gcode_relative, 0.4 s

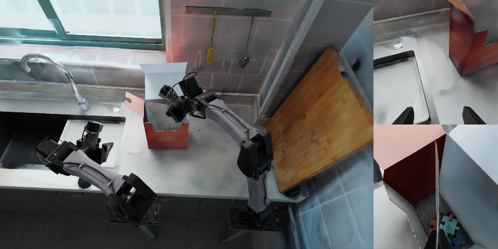R 374 131 210, 21 66 -72, 89 -43 -13, 3. L 205 360 231, 77 -26 -58, -31 -95 1, 53. Camera -171 42 967, 54 1 -84, 5 -100 2

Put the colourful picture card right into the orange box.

T1 G91 G1 X0.4 Y-0.3 Z1.7 A0.2 B0.0 C0.3 S0.0
